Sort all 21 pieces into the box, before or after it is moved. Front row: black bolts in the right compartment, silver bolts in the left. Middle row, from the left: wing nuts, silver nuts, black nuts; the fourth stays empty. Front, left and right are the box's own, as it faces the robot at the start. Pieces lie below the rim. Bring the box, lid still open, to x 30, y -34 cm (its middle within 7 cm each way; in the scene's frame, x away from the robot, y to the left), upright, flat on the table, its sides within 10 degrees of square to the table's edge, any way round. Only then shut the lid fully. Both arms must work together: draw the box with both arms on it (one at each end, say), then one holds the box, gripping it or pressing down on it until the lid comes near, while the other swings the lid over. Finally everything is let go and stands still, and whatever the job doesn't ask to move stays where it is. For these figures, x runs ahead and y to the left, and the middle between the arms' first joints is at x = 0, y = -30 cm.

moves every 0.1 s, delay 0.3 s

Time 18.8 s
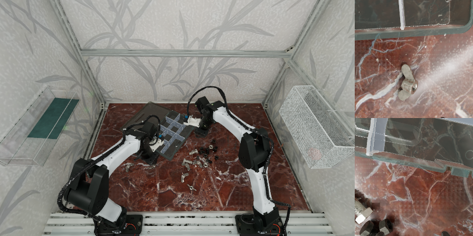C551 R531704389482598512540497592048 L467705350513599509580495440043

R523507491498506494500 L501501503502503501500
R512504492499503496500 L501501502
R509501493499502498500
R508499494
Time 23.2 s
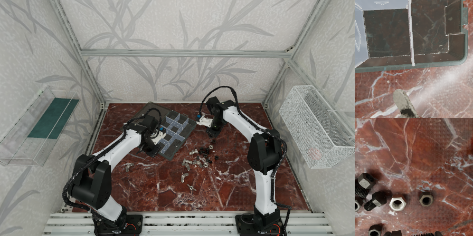C551 R543699389494599515556491582035 L471698362520597515584491447023

R442501533510502511490 L518498528480464478490
R460499521506501508490 L513500514485475484490
R477495509503501505490 L508498503490486490490
R486491504502500504490 L506495502494492493490
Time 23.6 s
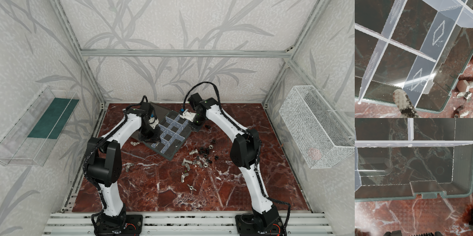C551 R520702401485596525556488582035 L474699376537592507593463497023

R490489500502500503490 L504495503497495495490
R489487500503499503490 L502495503498496495490
R489487501503499504490 L502493503499497496490
R489487501503499504490 L502493503499498496490
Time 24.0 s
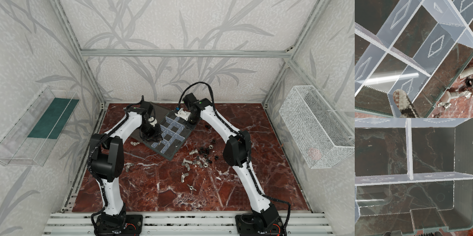C551 R515705404483595527557488581035 L476700377543590504589457514023

R489488501503499504490 L502494503500498497490
R491490501503499503490 L501495503
R494493501502499502490 L501498501
R497493502
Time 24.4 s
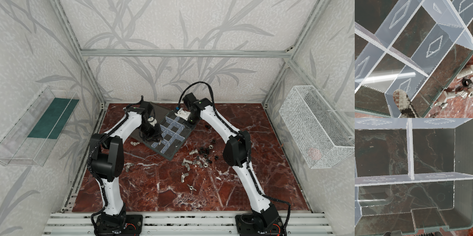C551 R515704404482595527558488581035 L477699378545589504588455516023

R499494503
R500496503
R500496502
R501497502
